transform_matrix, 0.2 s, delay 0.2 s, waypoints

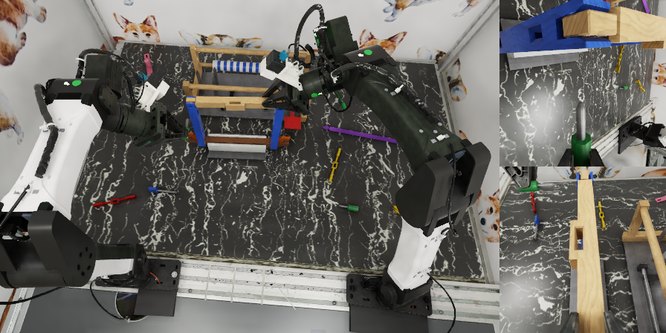R 383 23 234, -3 83 -55, 100 4 1, 18. L 289 210 216, 21 -69 -69, -1 -71 70, 12. Camera -33 35 801, 40 3 -92, 8 -100 1
right matrix: -0.029 0.999 -0.031 0.383 0.552 0.042 0.832 0.023 0.833 0.007 -0.553 0.234; gripper: 0.018
left matrix: 0.977 -0.013 0.211 0.289 0.140 -0.711 -0.690 0.210 0.159 0.703 -0.693 0.216; gripper: 0.012

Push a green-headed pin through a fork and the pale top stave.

right matrix: -0.037 0.999 -0.029 0.384 0.558 0.045 0.829 0.023 0.829 0.015 -0.559 0.233; gripper: 0.048
left matrix: 0.977 -0.020 0.210 0.288 0.134 -0.711 -0.690 0.209 0.163 0.703 -0.693 0.217; gripper: 0.000
